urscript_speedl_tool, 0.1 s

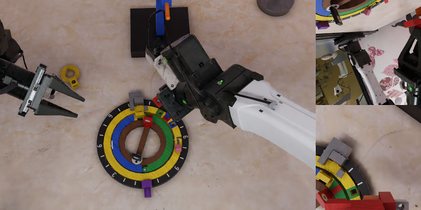R 31 725 330, -31 87 39, 77 -1 64, 25. L -162 681 283, 88 39 -26, 41 -39 82, 28. Camera 845, 0 92 39, 100 0 0

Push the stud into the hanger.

speedl(in_tool([0.001, 0.028, 0.012, 0.03, -0.11, -0.04]), a=5) # right
rq_move(215) # right
speedl(in_tool([0.000, 0.000, 0.000, -0.01, 0.02, -0.04]), a=5) # left
rq_move(179) # left
